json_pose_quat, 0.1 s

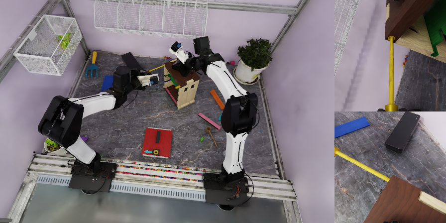R 482 -19 223, 35 72 -60, 90 -43 0, 0. L 445 110 206, 85 -46 -25, -41 -28 -87, 11. Camera -160 -30 888, 50 3 -87, 10 -100 2
{"right": {"position": [0.482, -0.019, 0.223], "rotation": [0.236, -0.757, -0.477, -0.379], "gripper": 0.000}, "left": {"position": [0.445, 0.110, 0.206], "rotation": [0.187, -0.550, 0.570, -0.581], "gripper": 0.011}}

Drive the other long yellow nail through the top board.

{"right": {"position": [0.482, -0.020, 0.223]}, "left": {"position": [0.447, 0.106, 0.206], "rotation": [0.188, -0.552, 0.568, -0.581], "gripper": 0.008}}
